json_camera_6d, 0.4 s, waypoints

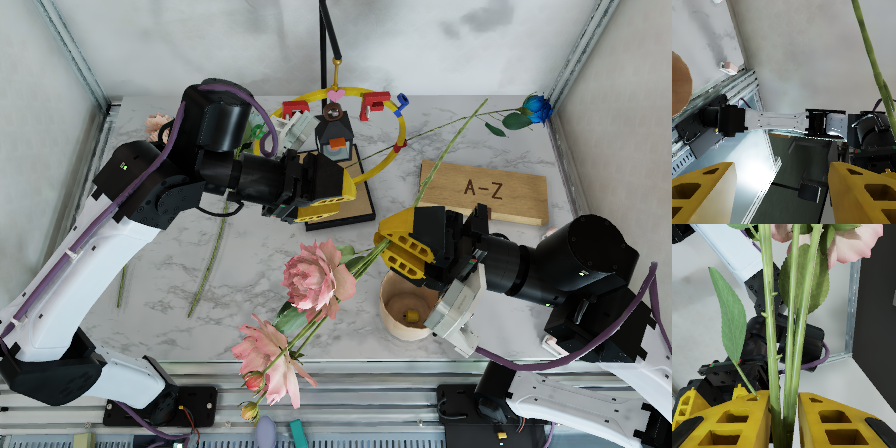R 54 11 505, -96 -26 -8, 23 -60 -77, 12. L 5 -31 620, 92 20 35, 39 -29 -87, 45. Camera 950, 1 -50 -87
{"right": {"position": [0.054, 0.011, 0.505], "rotation": [-0.152, 0.754, -0.639, 0.226, -0.603, -0.765], "gripper": 0.012}, "left": {"position": [0.005, -0.031, 0.620], "rotation": [0.073, -0.935, 0.346, 0.394, -0.292, -0.872], "gripper": 0.045}}

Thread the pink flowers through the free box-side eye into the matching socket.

{"right": {"position": [0.113, -0.090, 0.501], "rotation": [-0.143, 0.396, -0.907, 0.503, -0.760, -0.411], "gripper": 0.000}, "left": {"position": [-0.037, -0.066, 0.708], "rotation": [-0.153, -0.961, -0.231, 0.670, 0.071, -0.739], "gripper": 0.047}}
